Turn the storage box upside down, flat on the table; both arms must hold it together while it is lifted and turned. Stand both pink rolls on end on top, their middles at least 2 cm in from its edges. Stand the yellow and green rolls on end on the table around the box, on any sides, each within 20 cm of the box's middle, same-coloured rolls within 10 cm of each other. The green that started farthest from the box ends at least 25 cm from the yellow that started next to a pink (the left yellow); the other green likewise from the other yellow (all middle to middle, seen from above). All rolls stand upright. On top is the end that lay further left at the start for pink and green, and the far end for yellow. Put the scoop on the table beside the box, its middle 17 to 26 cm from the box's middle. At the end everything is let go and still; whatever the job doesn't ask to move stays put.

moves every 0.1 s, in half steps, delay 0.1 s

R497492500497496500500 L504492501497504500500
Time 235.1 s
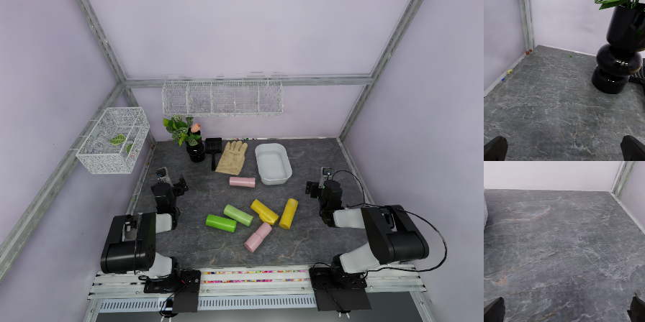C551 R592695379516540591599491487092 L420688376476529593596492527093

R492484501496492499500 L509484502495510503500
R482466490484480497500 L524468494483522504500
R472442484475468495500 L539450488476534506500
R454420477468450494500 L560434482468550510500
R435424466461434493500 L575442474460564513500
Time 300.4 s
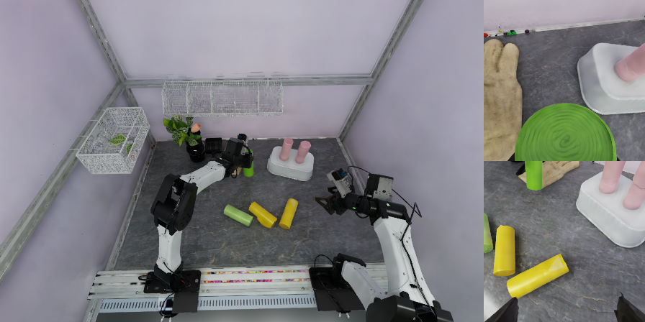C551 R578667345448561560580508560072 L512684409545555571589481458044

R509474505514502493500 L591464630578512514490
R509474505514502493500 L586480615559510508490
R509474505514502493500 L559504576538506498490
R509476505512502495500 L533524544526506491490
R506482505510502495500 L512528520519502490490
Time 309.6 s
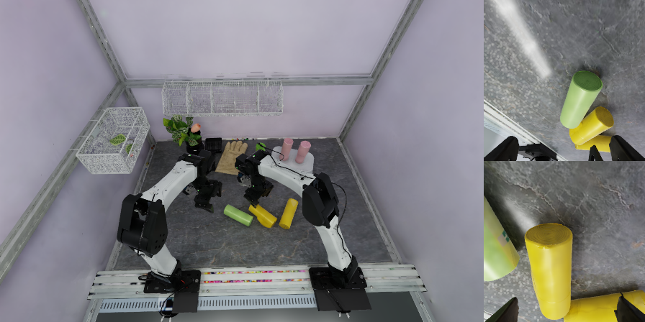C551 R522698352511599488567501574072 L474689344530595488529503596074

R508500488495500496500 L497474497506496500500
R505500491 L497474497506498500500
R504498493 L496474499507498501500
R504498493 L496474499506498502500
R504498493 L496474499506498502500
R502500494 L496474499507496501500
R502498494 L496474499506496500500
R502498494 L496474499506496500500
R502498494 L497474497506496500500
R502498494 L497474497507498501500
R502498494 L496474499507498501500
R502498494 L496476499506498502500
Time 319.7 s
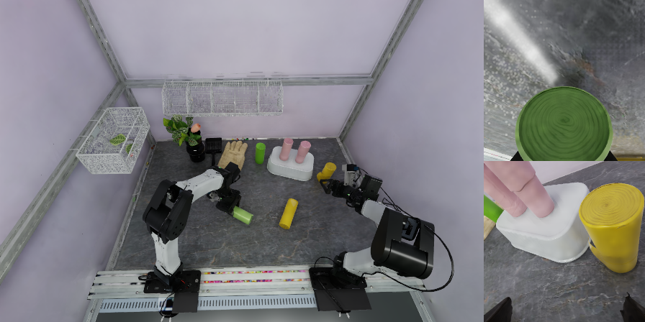C551 R595691371461559571586551505081 L493702347527596489549496587042

R432502429406524527495 L535428561553554490490
R430508428402522519495 L542450577567560486490
R430506428403520509494 L542466575570562489490
R435508429402518501500 L542470575572562490490
R437504428405516488500 L540466576573560494490
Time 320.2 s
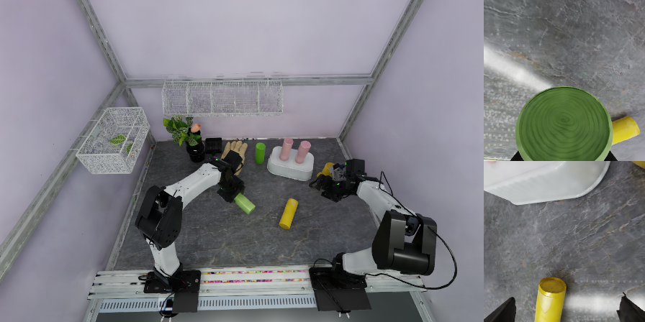C551 R580692363458584534580552470074 L497693357532594510571469563042

R441496431409514478500 L542462577575558495490
R445496432414512466500 L545458586578556498490
R451496434416512457500 L550454590581556498490
R454504437430506453500 L553464595580554502490
R456510441439500451500 L556474598580552505490
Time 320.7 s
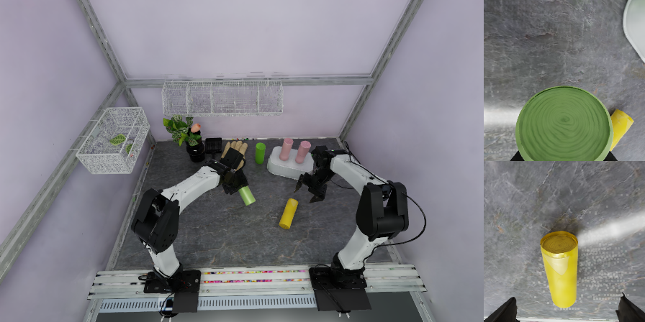C551 R565695355474595484586515451074 L502688369539586533586453521042

R463524460468496467500 L558472599583548507490
R469534484491494482500 L559474600586546510490
R485520496504498495500 L562476600587544511490
R495508503509500502500 L564472601591542514490
R502492507507502504500 L564468601593538514490
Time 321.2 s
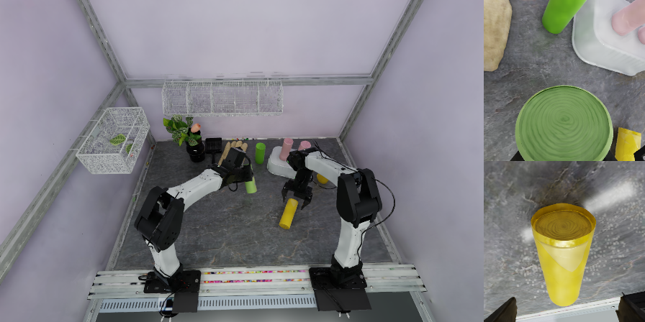C551 R557701350487594469589498455074 L510685383545571554589461477042

R505482504506502502500 L563464598596534514490
R503480503 L569450604600530515490
R503480503 L575436609605526513490
R503480503 L581454611592520510490
R503480503 L586468612581514506490
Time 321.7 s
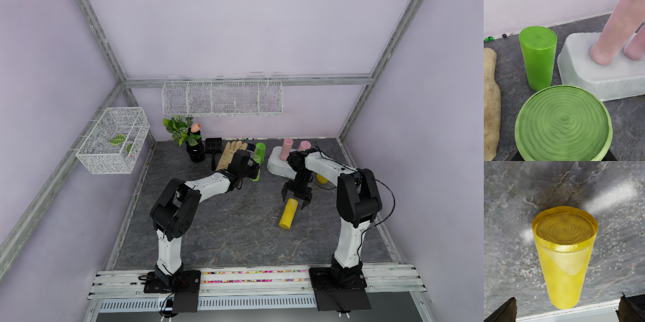C551 R557701350487594469589498455074 L519687399550549572585491448042

R503480503 L565504581555510497490
R503480503 L541540545532506490490
R503480503 L520550520519504490490
R503480503 L514544512518504489490
R502482504 L512534508518504489490
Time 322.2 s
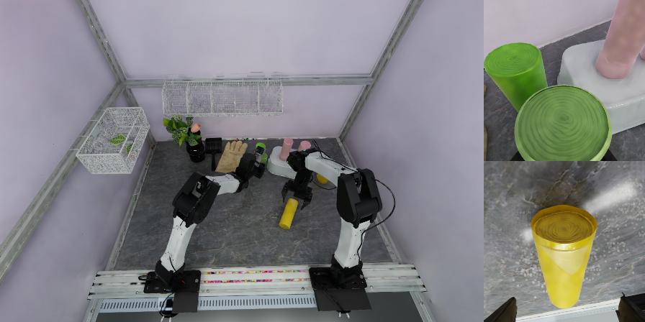C551 R558700350486594470589498455074 L526698407551540576583500444042

R500486503 L512528505516504490490
R500492503 L512524502511504493490
R500494503 L513518500507504495490
R500494503 L510518498505504497490
R500494503 L510518498505504497490
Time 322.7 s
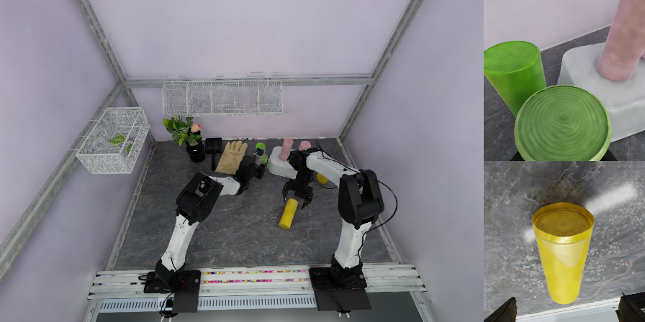C551 R558700350486594470589499455074 L526698408552536577583500444042

R499494504 L510518498505504497490
R499494504 L510518498505504497490
R500496503 L510518498505504497490
R500496503 L508518499
R500496503 L505516497
R500496503 L501516496
R500496503 L501516496
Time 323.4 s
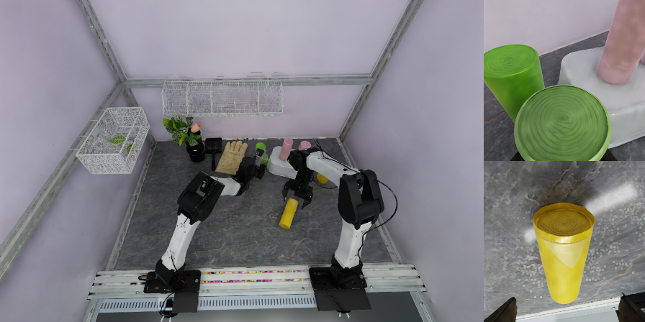C551 R558699350486594470589499455074 L527698409553532578583501444041

R500496503 L501516496
R500496503 L501516496
L500516494
L500516494
L500516494
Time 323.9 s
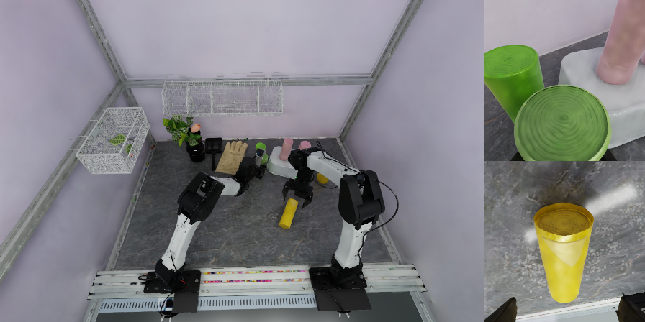C551 R558699350486595471589499455074 L527698409553532578583501444041

L500516494
L501516496
L501516496
L501516496
L500516494
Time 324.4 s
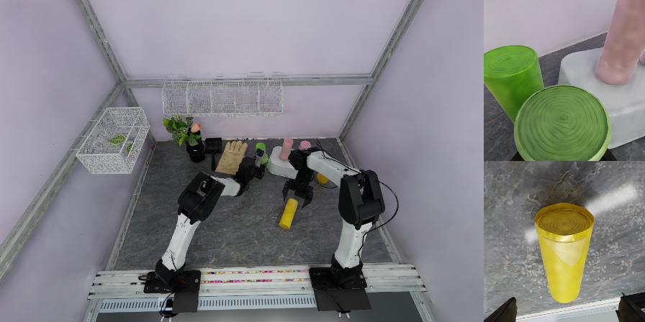C551 R558699350486595471589499455074 L527698409554531578582501443041

L498516496
L498516496
L498516496
L500516494
L500516494
L498516496
R492526501 L498514496495500503540
R485550503502502501500 L498516496495500503540
R480582499503502503500 L500510494495500503536
R480606493502502504500 L498498499
R480604486499500502500 L500480503
